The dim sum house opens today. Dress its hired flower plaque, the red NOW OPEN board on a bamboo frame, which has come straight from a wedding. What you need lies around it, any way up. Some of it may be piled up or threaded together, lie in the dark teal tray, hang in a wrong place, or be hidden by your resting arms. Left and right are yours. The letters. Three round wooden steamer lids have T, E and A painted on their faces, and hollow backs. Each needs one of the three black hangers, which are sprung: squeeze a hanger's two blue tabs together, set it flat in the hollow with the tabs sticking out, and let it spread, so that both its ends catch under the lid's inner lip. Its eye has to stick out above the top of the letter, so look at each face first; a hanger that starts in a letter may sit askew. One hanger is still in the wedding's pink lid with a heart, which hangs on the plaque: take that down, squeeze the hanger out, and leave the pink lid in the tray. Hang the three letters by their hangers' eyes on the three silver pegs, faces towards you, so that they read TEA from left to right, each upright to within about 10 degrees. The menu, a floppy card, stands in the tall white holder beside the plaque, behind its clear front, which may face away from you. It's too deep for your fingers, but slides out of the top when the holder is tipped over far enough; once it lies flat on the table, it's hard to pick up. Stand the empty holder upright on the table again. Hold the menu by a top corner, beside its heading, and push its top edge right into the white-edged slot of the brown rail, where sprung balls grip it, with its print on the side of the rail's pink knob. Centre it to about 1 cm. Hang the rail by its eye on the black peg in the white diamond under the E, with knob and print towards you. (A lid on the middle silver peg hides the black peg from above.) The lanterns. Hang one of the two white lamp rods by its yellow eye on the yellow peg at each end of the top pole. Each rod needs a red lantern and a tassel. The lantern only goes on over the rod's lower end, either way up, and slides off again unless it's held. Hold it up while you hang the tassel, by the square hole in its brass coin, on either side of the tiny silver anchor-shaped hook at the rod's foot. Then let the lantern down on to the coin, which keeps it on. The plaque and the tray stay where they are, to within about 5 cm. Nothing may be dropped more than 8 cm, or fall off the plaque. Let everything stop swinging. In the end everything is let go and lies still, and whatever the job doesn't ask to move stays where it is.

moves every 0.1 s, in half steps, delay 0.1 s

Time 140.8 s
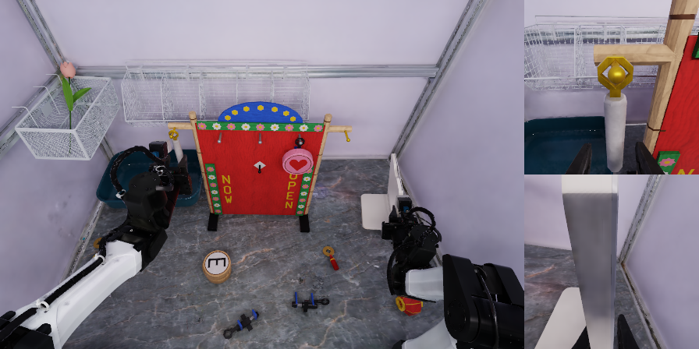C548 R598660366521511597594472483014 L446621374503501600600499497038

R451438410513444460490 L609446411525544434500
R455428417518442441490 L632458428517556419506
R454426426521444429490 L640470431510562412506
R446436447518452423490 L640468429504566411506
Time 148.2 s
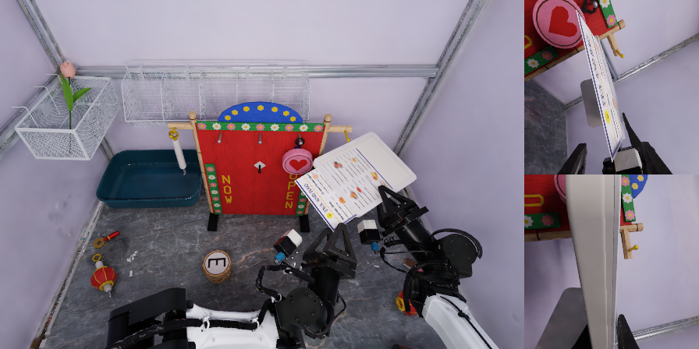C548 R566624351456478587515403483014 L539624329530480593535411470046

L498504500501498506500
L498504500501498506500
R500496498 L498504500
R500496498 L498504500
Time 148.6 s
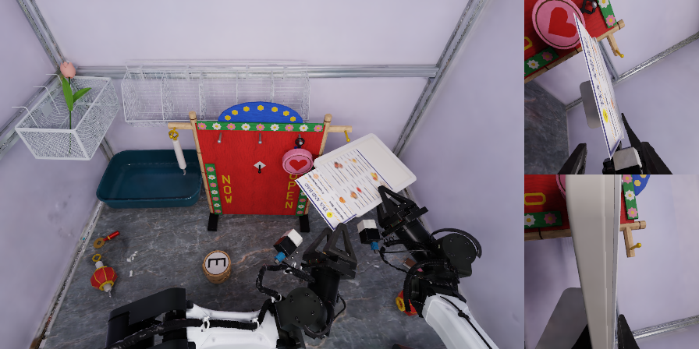C548 R566624351456478587515403484014 L539624329530480593537412469046

R499496496
R497496496
R500496498
hold
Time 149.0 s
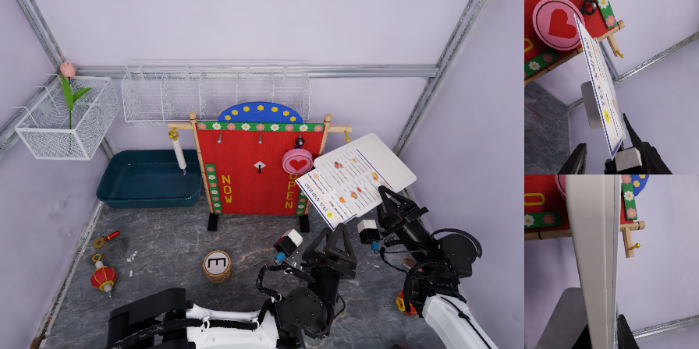C548 R566624351456478587515403483014 L539624329530480593538412470046

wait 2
L500500500496502486494
L500498502492506473494
L504498503488510457490
L506498503485512446493
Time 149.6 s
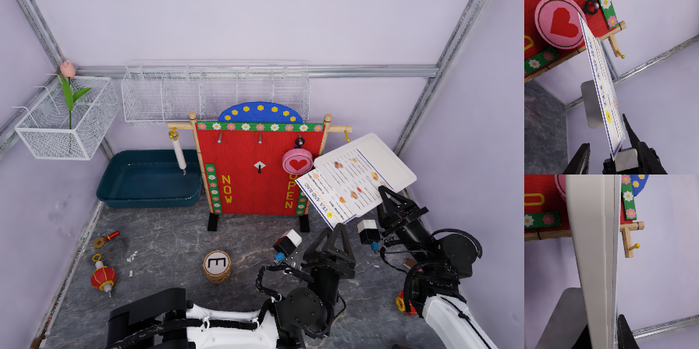C548 R566624351456478587515403483014 L539624329530480594533410471039

L513498510487512447493
L519498518488512453500
L520490528491510465500
L517484536495506475500
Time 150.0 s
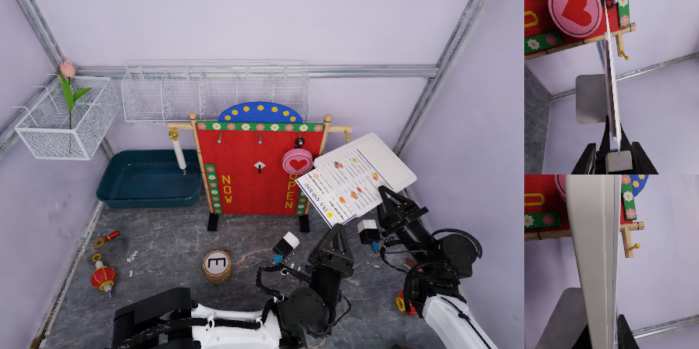C548 R566624351456478587515403483014 L540625330529481594511403477031

L512482527498504484500
L510490515499504490500
L511498505499506494470
L512498502501506496470
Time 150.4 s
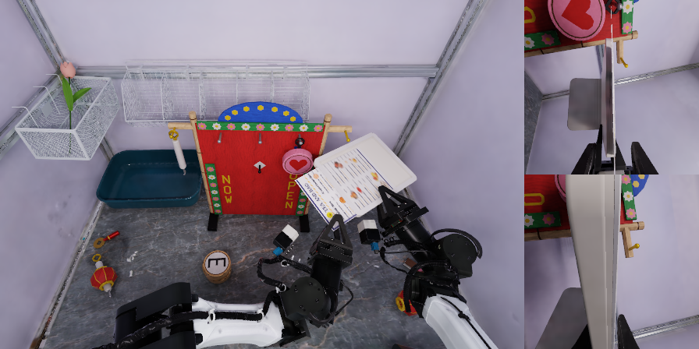C548 R566624351456478587515403483014 L540623333527480594505403478012

L510496503501506496489
L510496503501504496500
L510496503501504496500
L510496503
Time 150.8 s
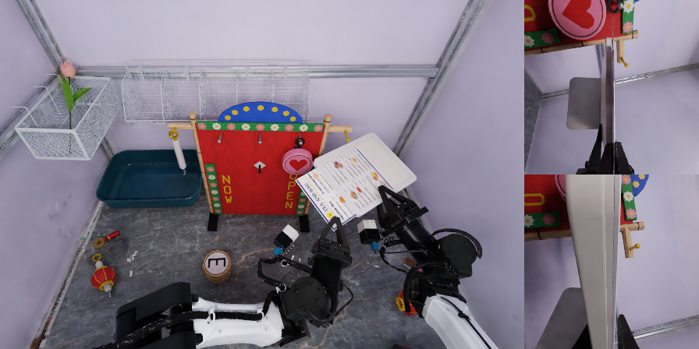C548 R566624351456478587515403483014 L541623333528480594504403478002

L508496501
L506496499
L504496497
L504498497
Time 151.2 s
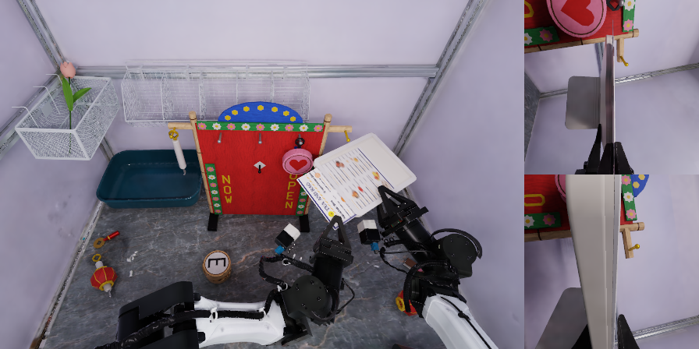C548 R566624351456478587515403483014 L541623334528479594503403478002

hold
hold
hold
hold
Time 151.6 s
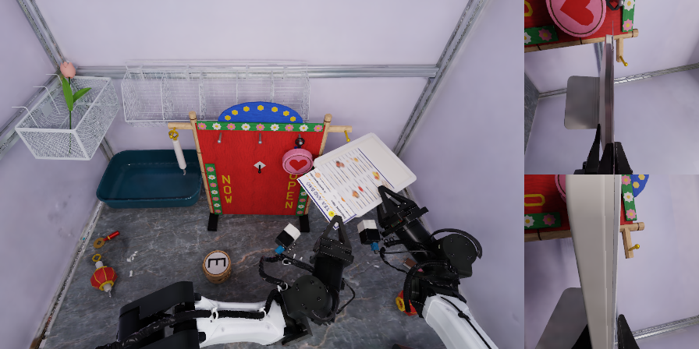C548 R566624351456478587515403483014 L541623334528479594503403478002

R506496503504496497490 L489498493
R513490506507494495490 L478496489500500498499
R524492513507494495490 L467496482
R531486518506496497490 L457494478
R537480523506496499490 L450482472
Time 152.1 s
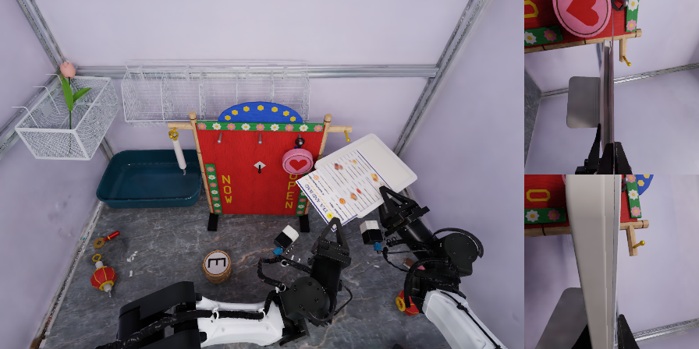C548 R568626353453478586513402483014 L540626333529480594504402478001

R544476526 L445472469
R544482528 L443470467
R540484525 L443474469
R522482515 L453476478
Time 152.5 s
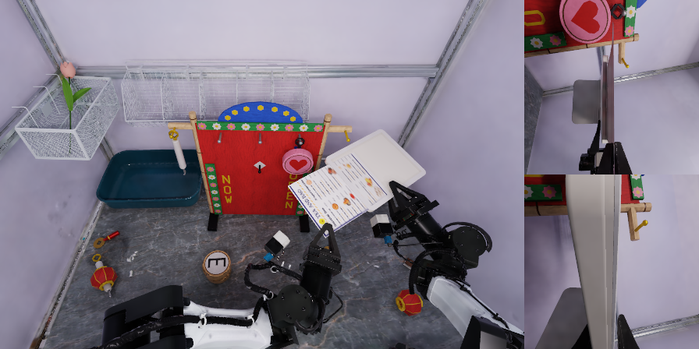C548 R576626358454478586513403482014 L535625329530479593502403478002

R522482513502498502490 L455480482
R522484513 L457482484500494498499
R527488519 L455484482500494500499
R524492517 L458482486500494500499
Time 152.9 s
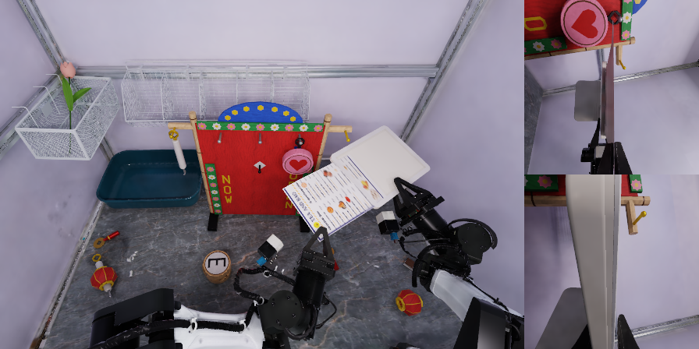C548 R579625359453477585512403480014 L532624328531479593502403477002

R520494515497502506490 L462480487500494498499
R518492514497502506490 L464482489500494498499
R522492515497504506490 L464484489498494500499
R524496517495504507490 L464488489498494500499
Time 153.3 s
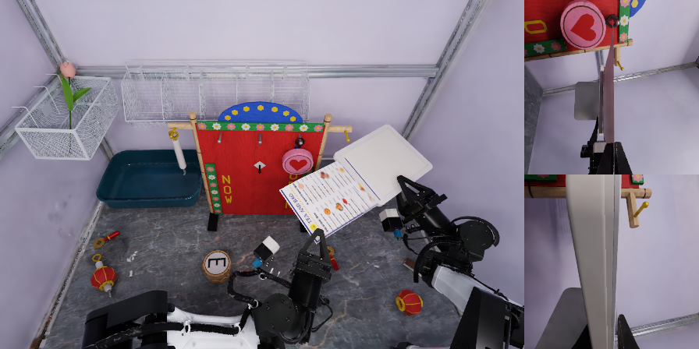C548 R581625361453477585512403480014 L530624326531479593502403477002

R526498517495504507490 L464486487498494500499
R520498513495504507490 L468488490498494502499
R516496512495504507490 L471490492498494502499
R511494509497502506490 L473490494498494502499
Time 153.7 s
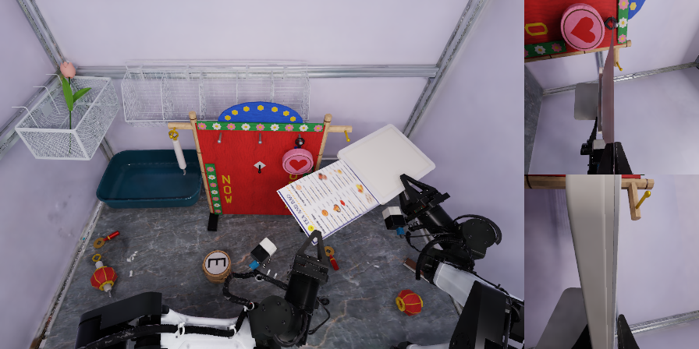C548 R583626362454477586513403481014 L529623325531479593502403477002

R509494509497502506490 L473492496498492502499
R511494509497502506490 L475492495498492502499
R511494509497502506490 L475492495498492502499
R509496507497502504490 L477492497500494500499
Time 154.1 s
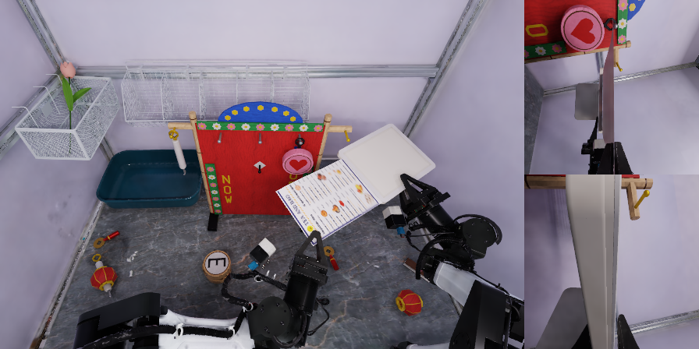C548 R583625362454477586514403481014 L528623324531479593503403477002

R507502505497504504490 L482494500
R507506505495502505490 L488500504
R504506503 L494502503
R504502503
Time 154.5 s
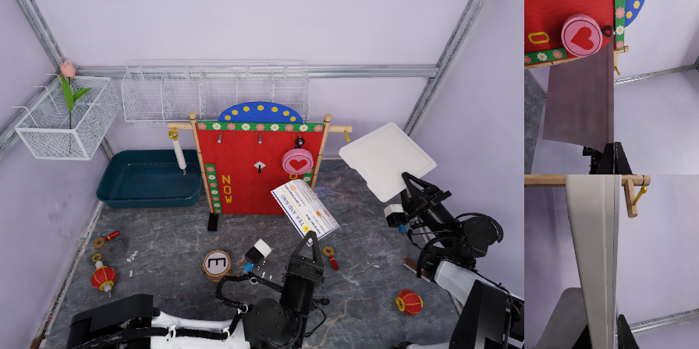C548 R584625363454477586515403482014 L526622324529479593504403477002

R504500501
hold
hold
hold
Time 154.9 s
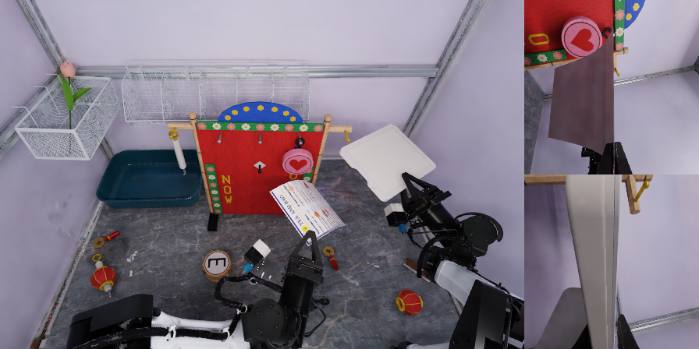C548 R584625363455478587516403483014 L526622324529479593503403477002

hold
hold
hold
hold
